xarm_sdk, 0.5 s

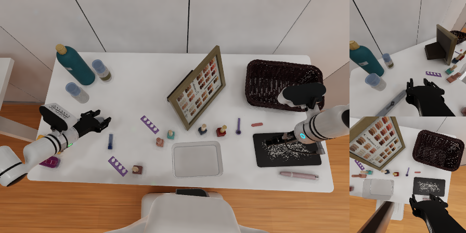R 278 -298 201, 4 1 -100, 18 -98 0, 62. L 370 300 132, 62 -35 -70, -53 -84 -5, 44. Camera 145 4 850, 31 4 -95, 3 -100 -3
right.set_servo_cartesian([277.9, -298.2, 201.0, 180.0, -2.1, 10.5])
right.set_gripper_position(850)
left.set_servo_cartesian([370.4, 300.2, 131.7, -175.8, -45.4, -35.2])
left.set_gripper_position(606)

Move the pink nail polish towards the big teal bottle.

left.set_servo_cartesian([310.1, 180.4, 125.6, -177.6, -34.7, -51.9])
left.set_gripper_position(597)
